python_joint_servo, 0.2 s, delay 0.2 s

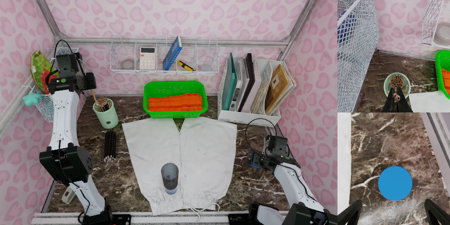R joints -18 61 33 -31 1 2, 248 -386 69, 47 -16 -87, -34 -94 0, 92. L joints 12 106 121 -51 2 0, 502 403 345, 79 13 -59, 17 -99 0, 5. Camera -128 40 876, 64 0 -77, 0 -100 -1
right.servo_j([-0.314, 1.071, 0.581, -0.549, 0.012, 0.038])
right.gripper.move(0.092)
left.servo_j([0.208, 1.844, 2.116, -0.892, 0.041, 0.008])
left.gripper.move(0.005)

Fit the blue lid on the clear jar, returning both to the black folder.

right.servo_j([-0.335, 1.193, 0.556, -0.400, 0.000, 0.022])
right.gripper.move(0.093)
left.servo_j([0.204, 1.795, 1.974, -0.810, 0.036, 0.007])
left.gripper.move(0.000)
